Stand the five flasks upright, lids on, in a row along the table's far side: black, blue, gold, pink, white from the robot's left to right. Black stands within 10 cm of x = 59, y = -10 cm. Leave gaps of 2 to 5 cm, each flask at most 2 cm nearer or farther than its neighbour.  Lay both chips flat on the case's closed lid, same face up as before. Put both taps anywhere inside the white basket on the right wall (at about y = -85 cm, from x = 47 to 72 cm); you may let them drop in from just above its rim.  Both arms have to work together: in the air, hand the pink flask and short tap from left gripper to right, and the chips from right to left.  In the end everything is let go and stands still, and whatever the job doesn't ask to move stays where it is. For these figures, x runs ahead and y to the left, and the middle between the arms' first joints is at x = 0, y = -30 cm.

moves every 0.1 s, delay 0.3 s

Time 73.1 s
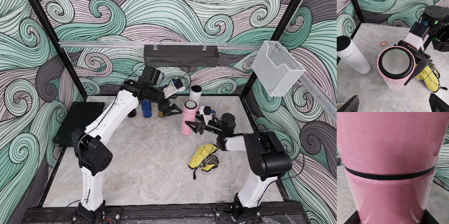C551 R529661375411502546546501589064 L514632371580557517520501402091

R490501574504552506490 L502527499496501506500
R499503579503558506490 L502526499496501506500
R507507582502563505490 L502525498495500506500
R519506577501562505490 L500525498495500506500
R528504570501559506490 L500525498495500506500
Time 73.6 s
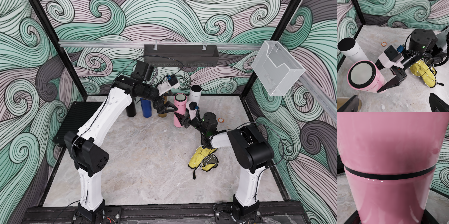C551 R518665393434502575575499566064 L510629370581557516518502402091

R531502547504545507490 L500525498494500506500
R528502528506532508490 L500525498494500506500
R522509510506519507490 L500524497494500506500
R514512504506511506490 L500524497494500506500
R507510501505506505490 L500524497494500506500
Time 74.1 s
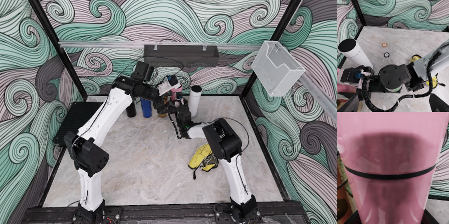C551 R517669419490501599599498510064 L510629370581557516518503402091

R504506500504503505490 L500524498494500506500
R502503500504502504519 L500524497494500506500
R502506500503502504519 L500523497495500506500
R503503490503502504517 L499521497495500506500
R503504481501501503500 L499521497495500506500
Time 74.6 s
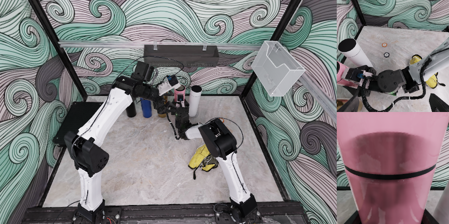C551 R522676421502503600600497498065 L510629371581557516518503402091

R502507465499501503500 L499520497495500505500
R500501454499501503500 L500520497495500505500
R507498452493509505494 L500520497495500505500
R516501454486517505494 L500520497495499505500
R533506460482528508500 L500520497495499505500
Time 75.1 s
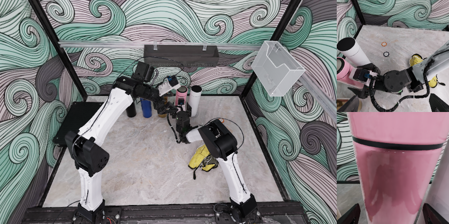C551 R523680415503505600600495497082 L510630371580557516518502402091

R548515463480536509500 L500519497495500505500
R563535467479542508500 L500516497496500505500
R571548470480545506500 L500515497496500505500
R572546474483544504500 L500515497496499505500
R573542475485542503500 L500515498496499505500
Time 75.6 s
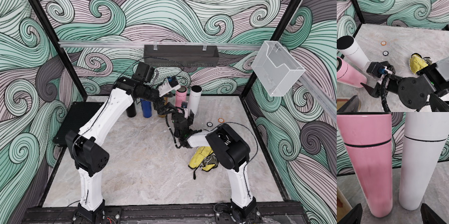C551 R530677400524521595597501475077 L510631370580558515518501402091

R573541475486540501500 L500515498497499504500
R570540471486537500500 L500515498497500504500
R556533471489530497500 L500515498496500504500
R544525473492524496500 L500514497496499504500
R528518479495515495500 L500514497497499504500
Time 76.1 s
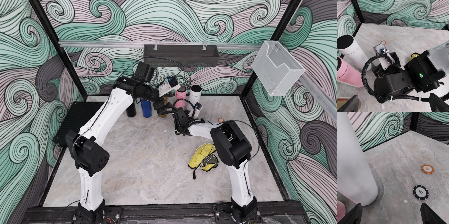C551 R551686396560541569574503433077 L510631370580558515518501402091

R517513485497509495500 L500514497497499504500
R509510491498505496500 L500514497497500504500
R505510497499503498500 L500512497497500504500
R504510498499502498500 L500512497497499504500
R504510498499502497500 L500512497497499504500
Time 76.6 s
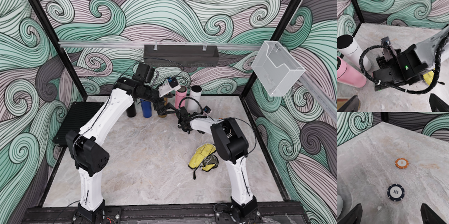C551 R562691391572546552558501419077 L510632370580558515518501402091

R505511497499502497500 L500512497497499504500
R505511497498502497500 L500512497497499504500
R505511497498502497500 L500512497497499504500
R505511497498502497500 L499511497497499504500
R505511497498502497500 L499510498497500504500
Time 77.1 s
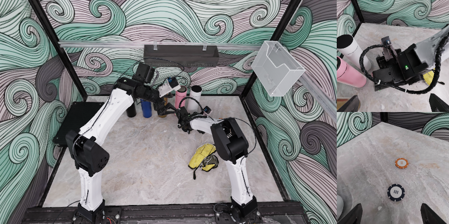C551 R562691391572546552558502418077 L510632370580558515518501402091

R505511497498502497500 L498508499497500503500
R505511497498502497500 L499506500
R505511497498502497500 L499504501
R505510497498502497500
R504506497499501497500
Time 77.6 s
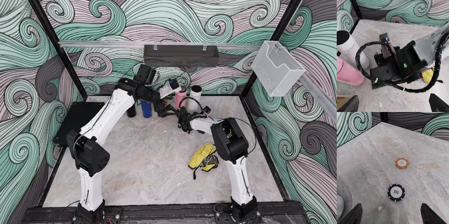C551 R562691391572546552558502418077 L510634370578561514518499402091

R504500498
R504498498
R504498498
R504498498
R504498498
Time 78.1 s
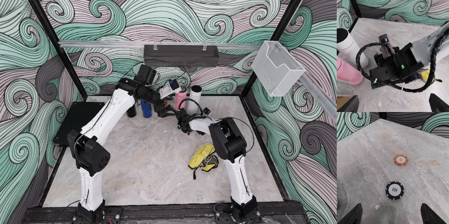C551 R562694391572547551557501418077 L510635369578561513518498402091

R504498498
R504498498
R504499498
R503499498
R503499498
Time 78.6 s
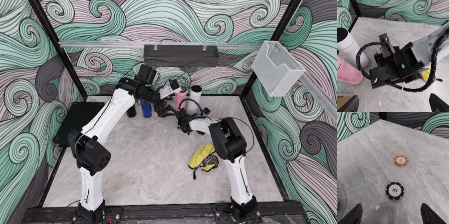C551 R562694391573546551557501418077 L510635370578562513518498402091

R510509498498501498500
R517518498496501497500
R527528503496501497500
R533535507495500496500
R528532510497499497500
R521524511498498498500
R510515510499497499500
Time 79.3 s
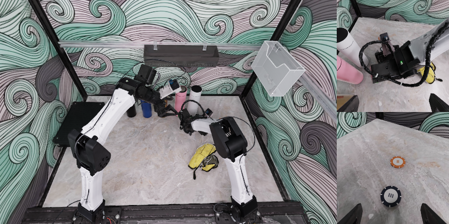C551 R568698391574546549555500417077 L510635370578562513518498402091

R505511508499497500500
R501517501496497501500
R501525494492496501500
R500531489489496502460
R500536486487496503460
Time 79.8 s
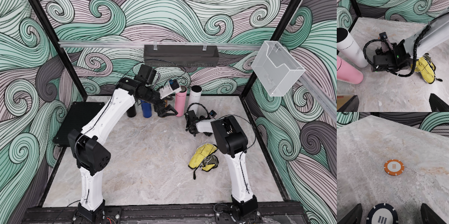C551 R575704395576544548555497416077 L510635370578562513518498402091

R501535484486496502460
R501535482485496501461
R501534483485496501463
R501534483485497502463
R501505491491498501463
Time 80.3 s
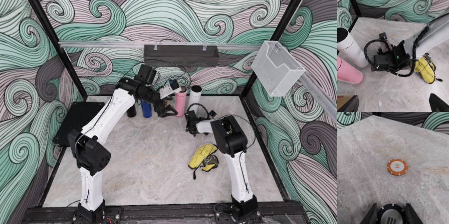C551 R575705396575544550555500417038 L510635370578562513518498402091

R500476499496499500490
R497471498497496500490
R494467499500492501490
R483465498502481502490
R473468497502471502490
R459469498501457502490
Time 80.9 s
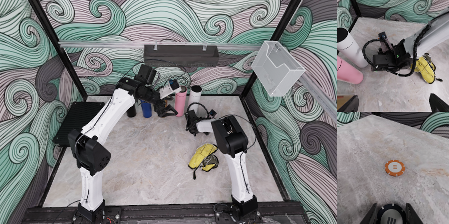C551 R575703395575544549556496417038 L510635370578562513518498402091

R445465503503447503490
R436460505505440504490 L499502498504503498489
R431456506507436504490 L498504496507506497489
R430456504507434504490 L498517498518514492493
R430458500507433503490 L498519498529523486500
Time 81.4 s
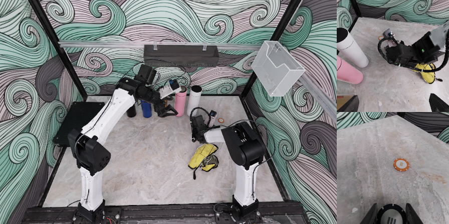C551 R569697388552549570582493443038 L510635370578562513517499402089

R432460495506432503490 L497519502543528479500
R433462489505432502490 L499515507554532474500
R433465481505431502471 L502519508559531472500
R432468474504430502500 L504520508561530472500
R432471469503430504500 L503517505562527473500
